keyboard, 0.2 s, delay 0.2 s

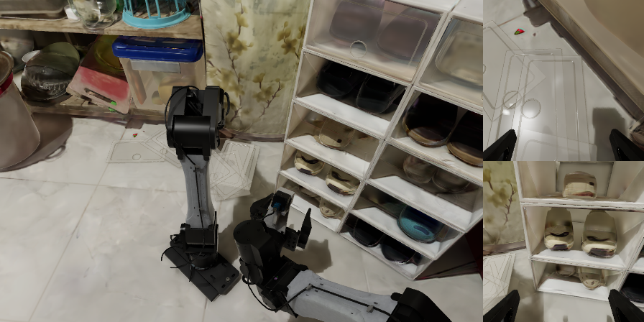R 114 608 406, 46 9 88, 89 -2 -47, 90. L -174 722 774, -55 70 46, 65 1 76, 95. Camera 786, 0 74 67, 100 0 0

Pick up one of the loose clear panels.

R> x1 L> a10 f15 w6
